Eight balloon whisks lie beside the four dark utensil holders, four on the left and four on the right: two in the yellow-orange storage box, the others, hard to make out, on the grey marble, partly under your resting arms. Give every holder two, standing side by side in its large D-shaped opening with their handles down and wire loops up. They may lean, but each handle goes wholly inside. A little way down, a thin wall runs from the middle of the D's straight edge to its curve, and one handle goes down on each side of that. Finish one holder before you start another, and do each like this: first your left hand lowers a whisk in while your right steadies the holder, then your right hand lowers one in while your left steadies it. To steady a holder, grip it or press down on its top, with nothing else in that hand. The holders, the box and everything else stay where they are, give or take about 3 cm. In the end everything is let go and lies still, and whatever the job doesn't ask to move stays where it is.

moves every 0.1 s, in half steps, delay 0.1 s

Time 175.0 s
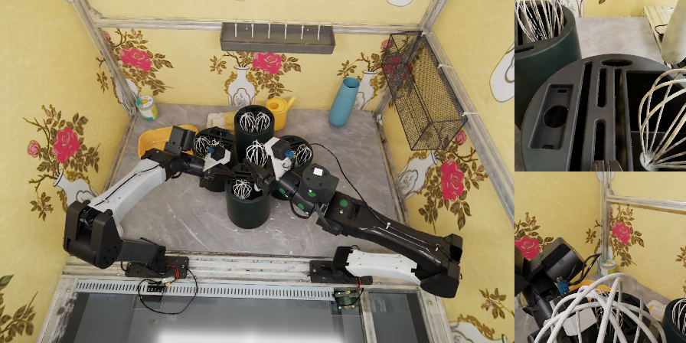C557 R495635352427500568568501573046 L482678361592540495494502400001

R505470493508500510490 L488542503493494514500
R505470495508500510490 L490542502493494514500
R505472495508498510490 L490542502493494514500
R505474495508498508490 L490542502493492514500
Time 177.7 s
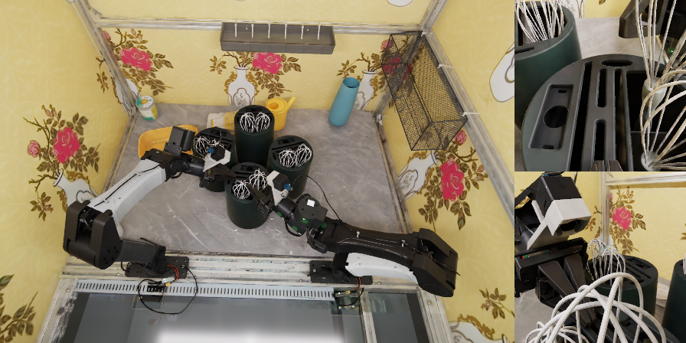C557 R496667352427493568568503573046 L482678361592540496494502400001

R497554495499500494490 L490542502493494514500
R495552495495498489514 L490540502493494514500
R494536493498498490505 L490542502491494514500
R499510494 L490542502491494514500
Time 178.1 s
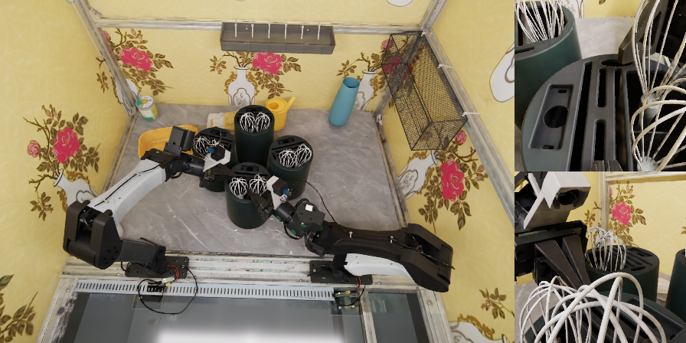C557 R496673351427494568568503573047 L482678361592540496494502400001

R499510494 L490540502493494514500
R499510494 L490542502493494514500
R499510494 L490542502491494514500
R499510494 L490540502491494514500
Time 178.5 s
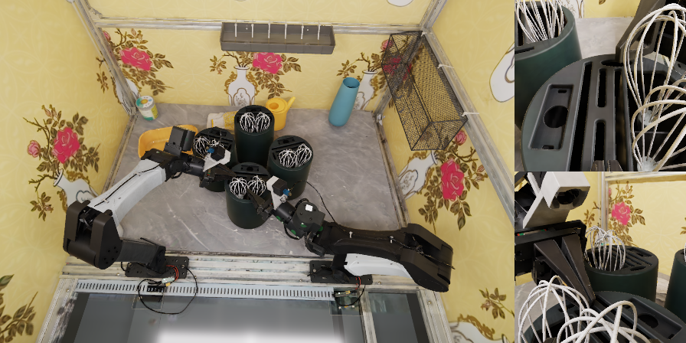C557 R496673352428494569569502573051 L482678361592540496494502400001

R499510494500498498514 L490540502493494514500
R499510494500498498514 L490542502491494514500
R497510495500498498508 L490542502491494514500
R497506495 L490540502493494514500
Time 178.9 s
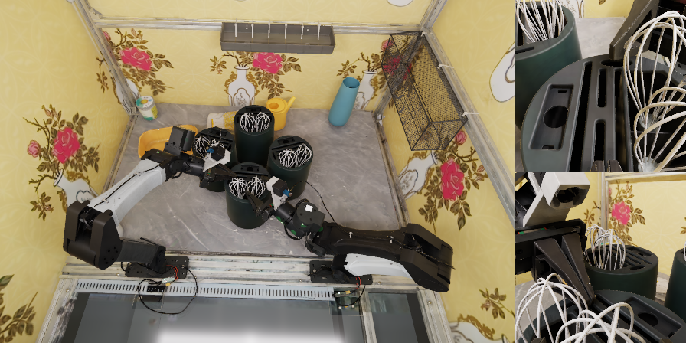C557 R496673351428494569569502573064 L482678361592540496494502400001

R497506495 L490542502493494514500
R497506495 L490542502491494514500
R500496492 L490524502493494514500
R504486489 L490506502493494514500
R520468477 L482476502493494514500
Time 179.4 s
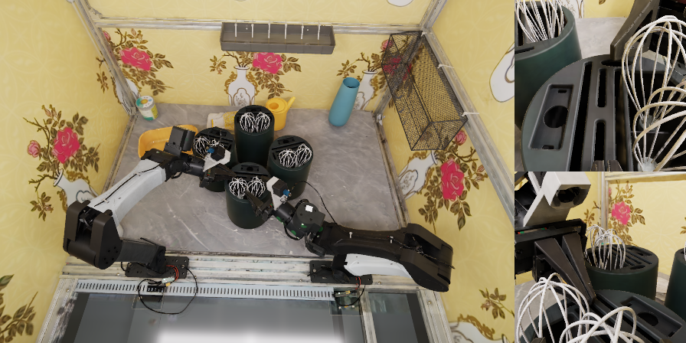C557 R496673351427494569569502573064 L482678361591540496494502400001

R532446468 L474448504494494511500
R551430479500508502500 L452428513499486506500
R562426494500516500500 L429426520501478504500
R564444519499524494500 L413446521499472504540
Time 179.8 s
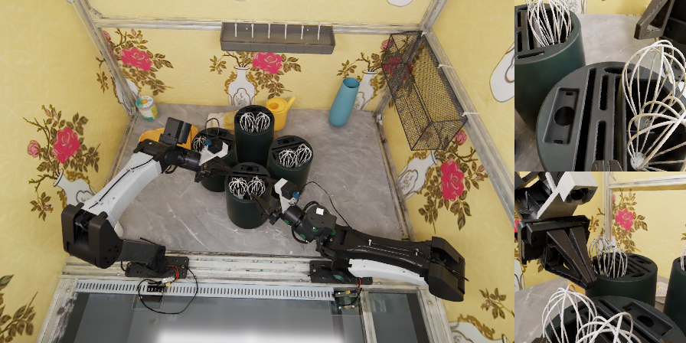C557 R502665346427492568568503573064 L478670362590544498499498400001

R562462531498528492500 L414454519501472504540
R560472538496528491500 L421460515502474502540
R561472546499530494500 L422466519504474501526
R562466548499530496500 L419468524506472499516
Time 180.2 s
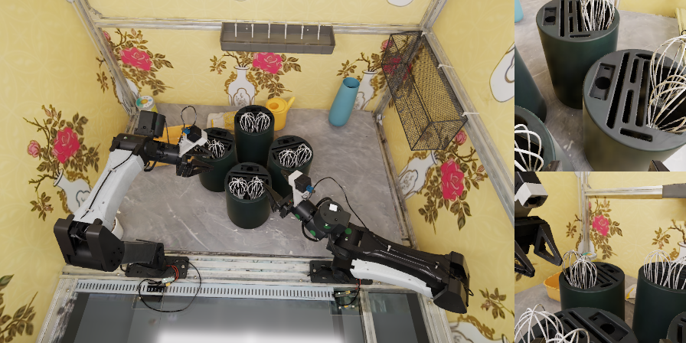C557 R511659350435493576576503565064 L464665367588546513517496402055

R560464548502528500500 L418468528506472499500
R557458547502526502500 L424470527508474498500
R550458540505524503500 L436472524508478498500
R540460532505518503500 L447476520508482498500
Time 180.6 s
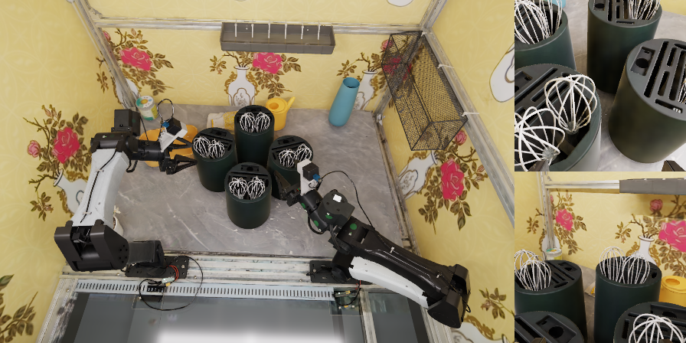C557 R519658358447497585585501553064 L451663372584548527533495406065

R532460526505514505500 L457478518508486498500
R522464518505510505500 L472480512508490498500
R515466513505506505500 L476482513508492498500
R515466511505504505500 L478482513508494498500
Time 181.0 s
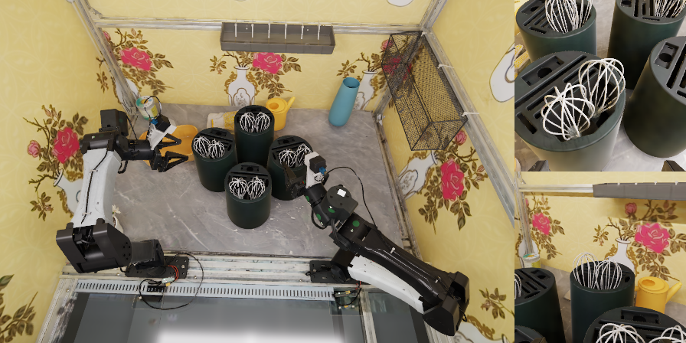C557 R525656363457497590590501543064 L443662375580548536543496410065

R517464513507506505500 L476482513508492498500
R515462511507506505500 L478482513508494498500
R512464510507504505500 L481482515508494498500
R512462510508504507500 L481482515508494498500
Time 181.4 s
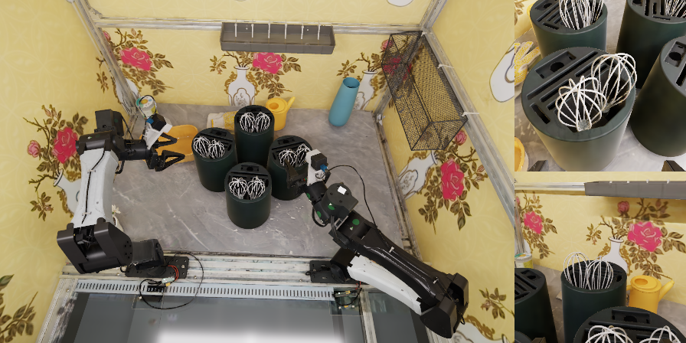C557 R527656365459497591591501541064 L440662376578548540547496412065

R514460509508506507500 L481484515508494498500
R510458506508504507500 L485484514508496498500
R507458503508502507500 L490482512508498498500
R508458500510502506500 L494482510508500498500
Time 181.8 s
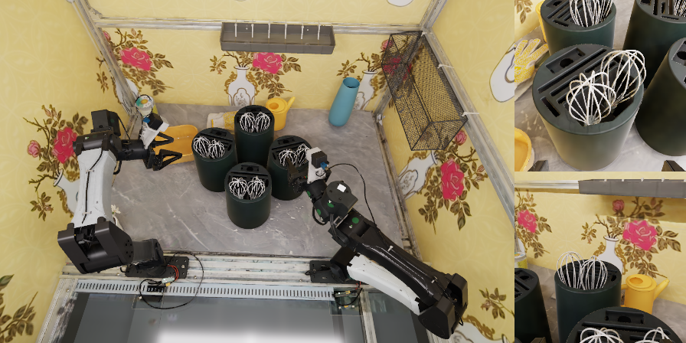C557 R528656366461498592592501539064 L438662377577548542550496413065

R508462498508500507500 L494482510508500498500
R506464499508500507500 L496482509508500498500
R506464499508500507500 L495482507508500498500
R504464499508500507500 L495482507508500498500
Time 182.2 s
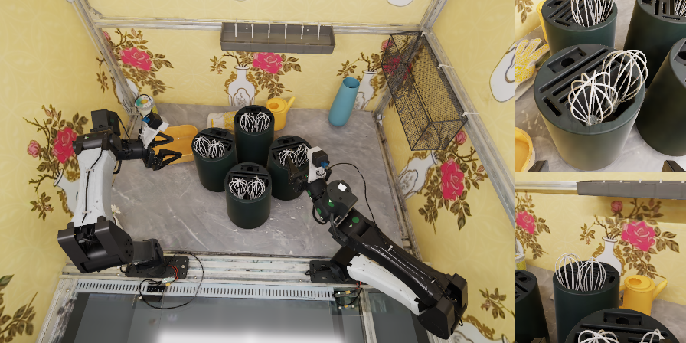C557 R528656367462498592593501538064 L438662377577548542550496414065

R506464499508500507500 L495482507508500498500
R506464499508500507500 L495482507508500498500
R505464497508500507500 L495482507508500498500
R503464497508500507500 L497486507508500498500
R503464497508500507500 L499492504
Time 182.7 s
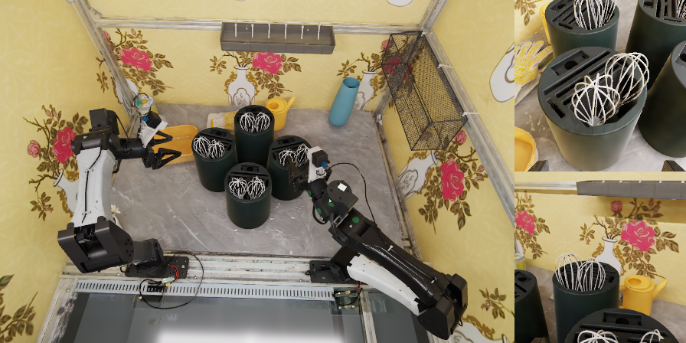C557 R528656367462498593593501538064 L437660378577547543551497414065

R503464497508500507500 L501496504
R506464499508500507500
R503464497508500507500
R503470497507500505500
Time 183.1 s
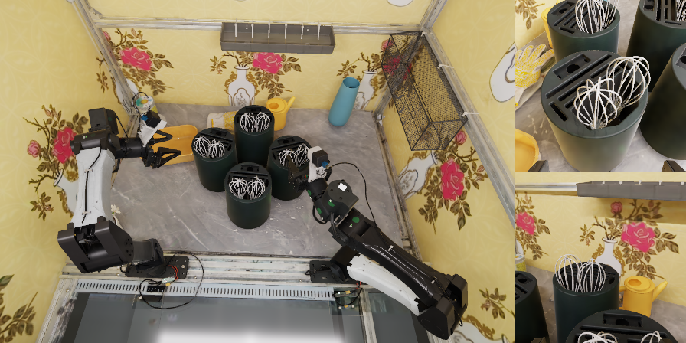C557 R528655367462497592593501538064 L437660378577546544550498414065

R504474499507500505500
R504476499505500505500
R502476500505500505500
R504476499505500505500
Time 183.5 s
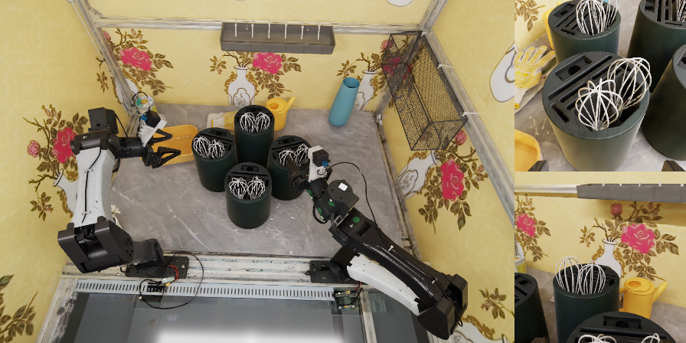C557 R528654367462497592593501538065 L437660378577546544550499414065

R504474499507500505500
R503474497507500505500
R502476500505500505500
R502476500505500505500
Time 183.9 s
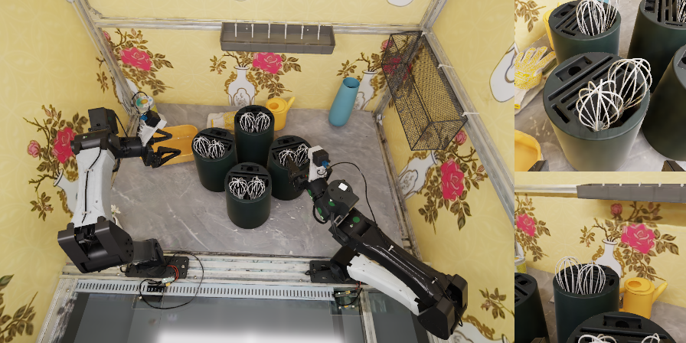C557 R528654367462497592593501538065 L437659378577546544550499414065

R504476499505500505500
R503474497507500505500
R503474497507500505500
R504476499505500505500
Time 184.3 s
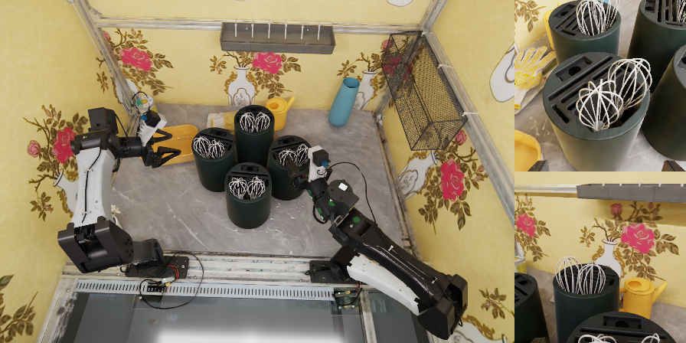C557 R528654367462497592593501538065 L437659378577546544550499414065

R504476499505500505500
R502476500505500505500
R502476500505500505500
R503474497507500505500
